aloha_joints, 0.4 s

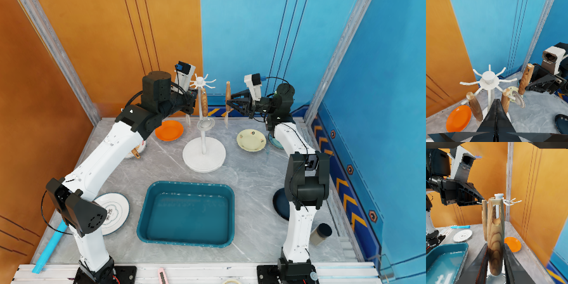R joints 2 120 100 36 -78 18, 497 -120 356, 16 99 6, 99 -16 -2, 23. L joints -32 108 120 -27 1 0, 472 2 411, 81 -53 -27, -55 -84 0, 0. Camera -124 -54 868, 64 0 -77, -1 -100 0
[-0.561, 1.888, 2.086, -0.480, 0.022, -0.005, 0.00, 0.032, 2.093, 1.752, 0.633, -1.367, 0.318, 0.25]

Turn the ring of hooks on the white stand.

[-0.529, 1.888, 2.080, -0.475, 0.017, -0.006, 0.00, 0.032, 2.093, 1.752, 0.633, -1.367, 0.318, 0.20]
